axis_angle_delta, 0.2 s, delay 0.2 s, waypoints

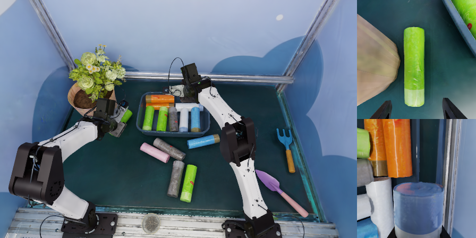R 563 -28 141, 60 27 -76, 78 1 62, 37. L 395 273 95, 57 8 -82, -36 -87 -34, 61. Camera -96 -42 870, 56 4 -82, 5 -100 -1

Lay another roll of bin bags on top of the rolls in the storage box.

right position: 0.9 -0.2 -2.3; rotation: -0.73 0.46 -0.51 0.8; gripper: 2.7
left position: 0.9 0.3 -1.5; rotation: -0.05 0.06 -1.00 0.6; gripper: 6.2
